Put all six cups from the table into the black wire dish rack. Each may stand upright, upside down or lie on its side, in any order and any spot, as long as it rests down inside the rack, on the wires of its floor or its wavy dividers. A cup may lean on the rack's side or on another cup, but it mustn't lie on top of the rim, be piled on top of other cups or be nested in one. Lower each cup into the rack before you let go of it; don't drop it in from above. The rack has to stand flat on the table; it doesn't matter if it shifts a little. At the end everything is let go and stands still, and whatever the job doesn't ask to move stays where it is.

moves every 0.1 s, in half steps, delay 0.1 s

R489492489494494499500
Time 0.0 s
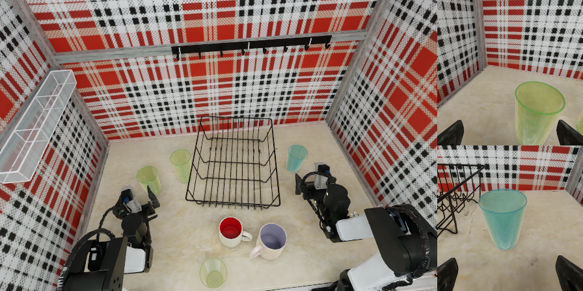C549 R582688376490522597600501510094 L420681355465506594593494535095

R478484480488486499500
R463470464482478496500
R450460455478470496500
R437468448471464491500
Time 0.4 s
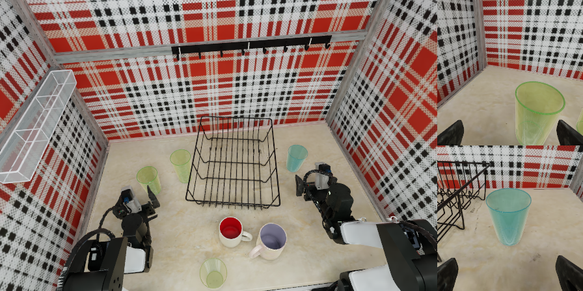C549 R580685372486527595599501514094 L420681355465506594593494535095

R427476443463458488500
R418486432455454484500
R415490419452452481500
R399494402446446475500
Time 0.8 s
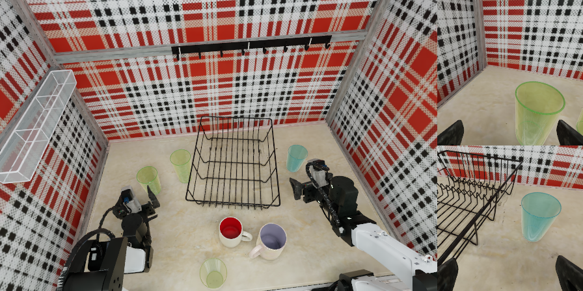C549 R570677365469539587594499534094 L420681355465506594593494535095

R390496389443442470500
R380504376441438462500
R380514368442440458500
R387538362445446450500
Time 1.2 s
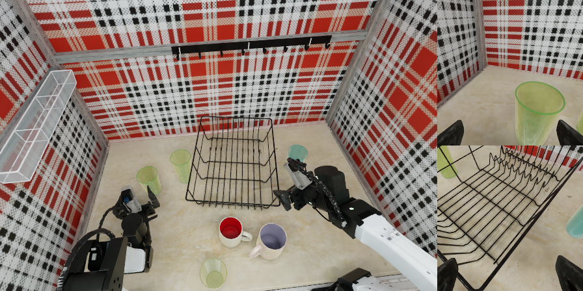C549 R548671351451561563578499562094 L420681355465506594593494535095

R401552364449454445500
R415562365457462444500
R424564374463470446500
R437564405472482455500
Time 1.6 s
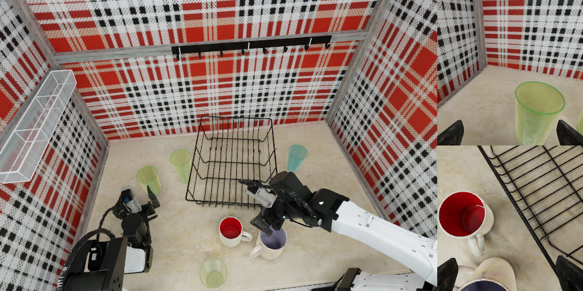C549 R526678329454584529554500584094 L420681355465506594593494535095

R446562438481492464500
R472536473490502477500
R493512493497506488500
R504490502500506496500
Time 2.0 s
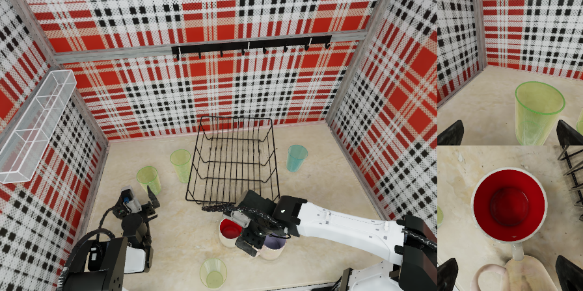C549 R517689319468593515546501589094 L420681355465506594593494535095

R504486502
R504486500
R504488500
R504488500
R504488500
R504488500
R504488500
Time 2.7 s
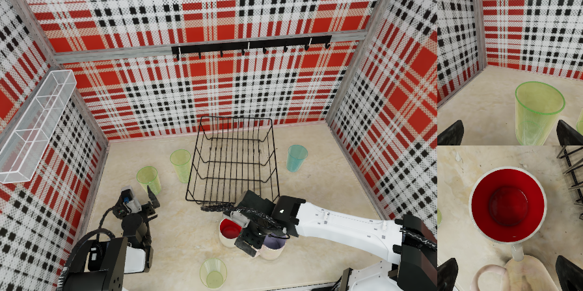C549 R517689319469594516547501588094 L420681355465506594593494535095

R504488500
R502492500
R502494498
R502496498
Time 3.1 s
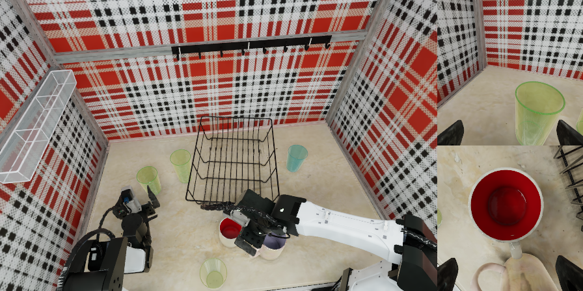C549 R517688319469594516548500588094 L420681355465506594593494535095

R500496498
R500496498
R500496500
R500496498
R500496500
R500496500
R500496498
R500496500
R487522505500500498500 L512498485494512499500
R475550512 L523496470488524497500
R447560527 L537490453482538496500
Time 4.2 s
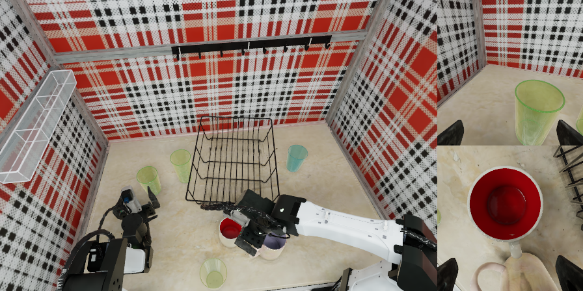C549 R517689320470594516548500588094 L421681354467507594594494534095

R424560537502500502500 L545492448476546496500
R420540538503500506500 L556512445466554499500
R422518537505500511500 L564538442456558500500
R439506528505500511500 L570552439450562501500
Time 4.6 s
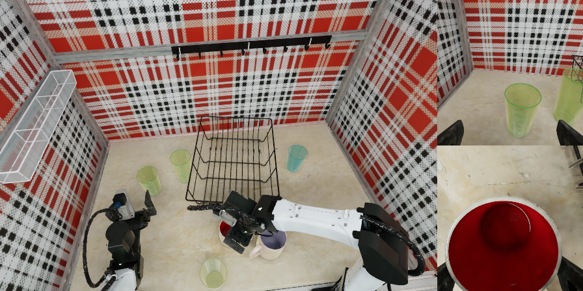C549 R509698324473595515549500587094 L424672346484509598598495517095

R454506522503500506500 L575548437450564501500
R471510513502498502470 L579530431451568503500
R479510508502498502470 L582516426455572504500
R485508505502498502484 L584512418457574506500
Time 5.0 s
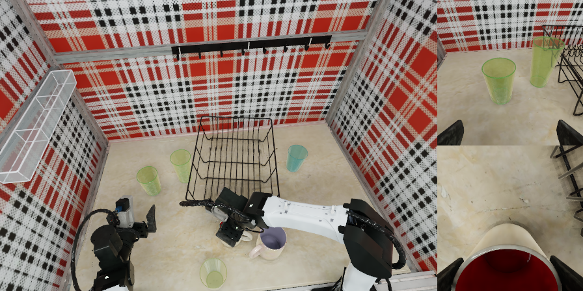C549 R503699327470594516549500587081 L432675337509529595600498491095

R487508505502498502485 L587512410457576508500
R490478501502500500485 L592510403459578510500
R494448497 L593506397461580512500
R495394491502506500490 L600504383460586516500
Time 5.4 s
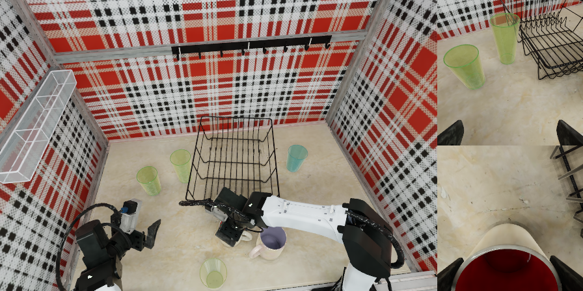C549 R503698327471594516549500587081 L440674327534547581592502461095

R495348485502510504490 L603502371462590520500
R501330506502516504490 L610498360463596527500
R516332526502520502490 L613494352465598531500
R530368579500516500490 L603500353466590535500
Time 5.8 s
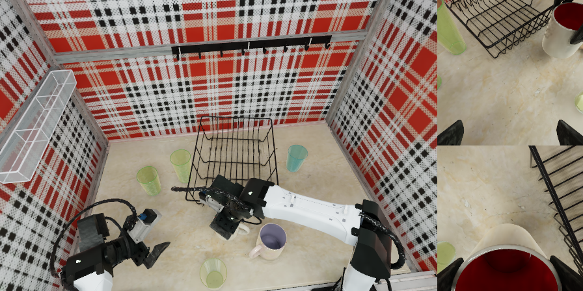C549 R499678328470594518553500585081 L454673312555566552566504425095

R538412624499510494490 L588504362470580539500
R540484663495504489490 L573518387476562536500
R535530670493496487490 L563522412483544532500
R525564655493486489490 L559538452488518525500
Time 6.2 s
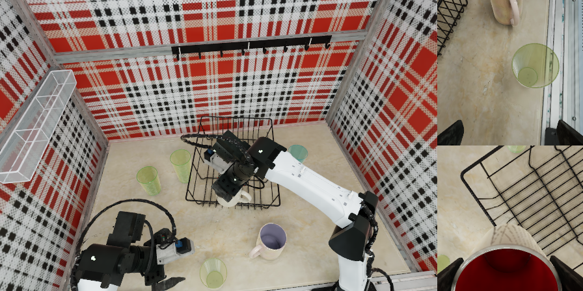C549 R503662351471593524562499578081 L472673292558580515520504402095

R512572646496480496490 L564548480492502519500
R504574623500480502490 L540540504495488512500
R500574606500480504490 L517524516495482508500
R494542562502482504490 L500506522500480504500
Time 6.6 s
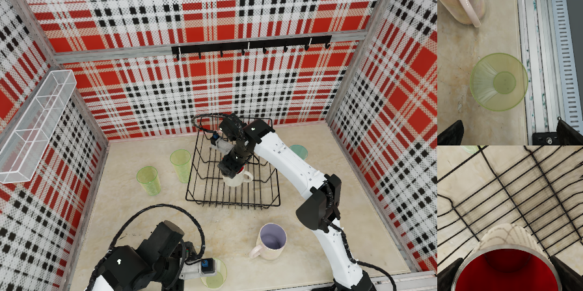C549 R507676376476595520561499579081 L481679286552585504506501400095

R485510531503484506490 L497502510500488502500
R490488501503488506490 L496504504498492502500
R487476493503490508490 L496504500
R486478495503492508490 L496504498
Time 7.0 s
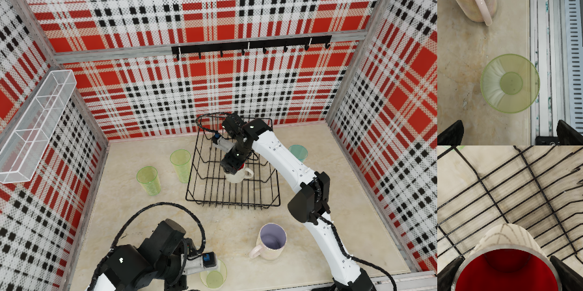C549 R509683383476595519559499581081 L482679288551585508512502401095

R486476497505492509490 L496504498
R488476497505492509490 L494504497
R488476497505492509490 L494504497
R486472497505492509490 L494504497
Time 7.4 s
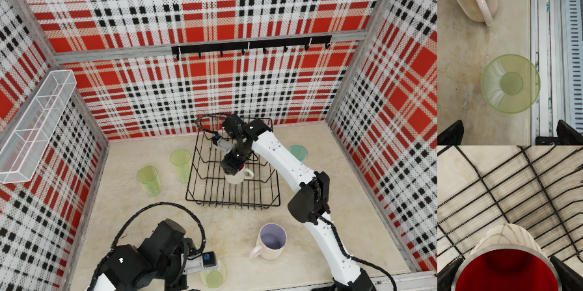C549 R509684383477596518558499581081 L482679288551585508513502401095

R486466499507494511490 L494504497
R486464501507494511490 L494504497
R486464501507494511490 L496504496
R486464501507494511490 L496504496
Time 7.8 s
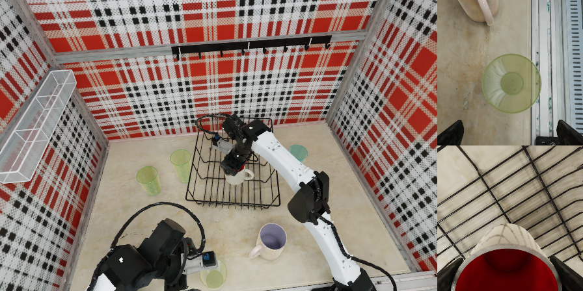C549 R509684382477596517558500581081 L482679289551585509513502401095

R486464501507494511490 L496504496
R484472519511490515490 L509534495
R484482537512488519490 L520564496496498504500
R488498543512490517490 L544574502
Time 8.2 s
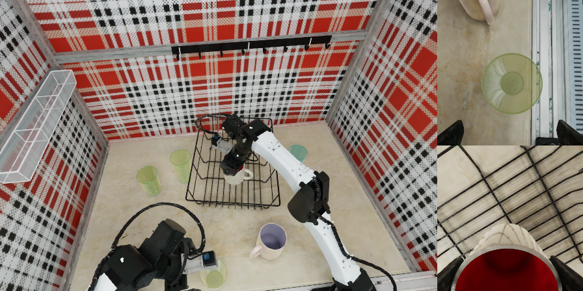C549 R507684383474595517556501583081 L482682288551586508514501401095

R492516541511494513490 L567562511
R499532532507496507490 L576536524505496494500
R500532520505496507490 L574520527507494493500
R494514516507496507490 L562504528509492491500
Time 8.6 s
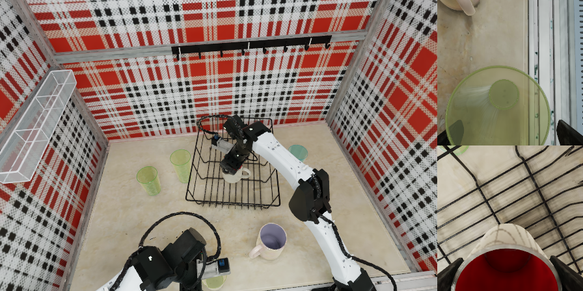C549 R507689387471594517554501584081 L489693287546589503512497401095

R492498515511498509490 L552492523509494489500
R492478517513498511490 L538488518507496491469
R495478514511500509490 L529488515505496492469
R497478510507500509515 L521488510505498494484
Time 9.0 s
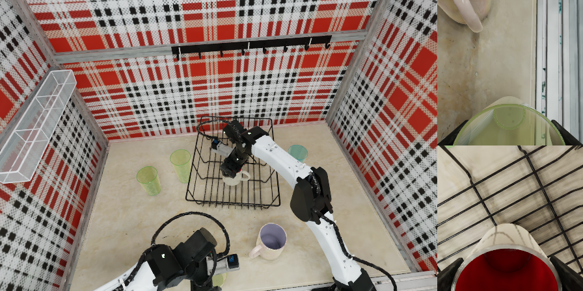C549 R506694387470594518553501585081 L495695290548587506514499401079

R497480508507500507515 L520488506505500494488
R502478504505500507512 L513466507504500496488
R506482499 L509444509502500498488
R517468492498502500500 L511406535502492498490
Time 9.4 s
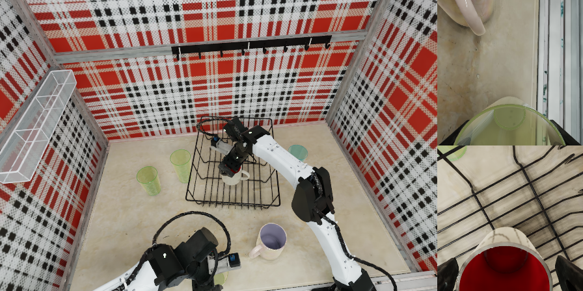C549 R505691389467592521553499585094 L496693291549587506515499401077

R528448485498506500500 L510384559500484498490
R559418476500522502500 L506384599500472498490
R585392470502536504500 L500396619498464500490
R628400466501558506500 L497410634498462502490
